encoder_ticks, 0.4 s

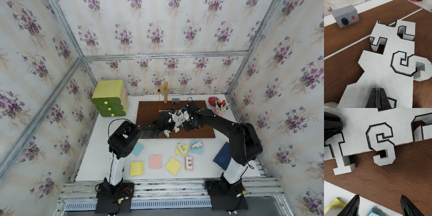R joints 24 102 72 -42 1 -2, 357 -145 83, 30 11 -95, 44 -90 4, 57. L joints -39 120 67 17 -3 -1, 424 -39 54, 65 -49 -57, -60 -80 0, 6. Camera -124 35 866, 64 0 -77, -2 -100 -2
2322,3206,2866,1570,2064,2028,57,1600,3412,2816,2244,2019,2034,6

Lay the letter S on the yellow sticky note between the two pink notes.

2296,3313,3012,1498,2009,1912,58,1600,3412,2816,2244,2019,2034,6
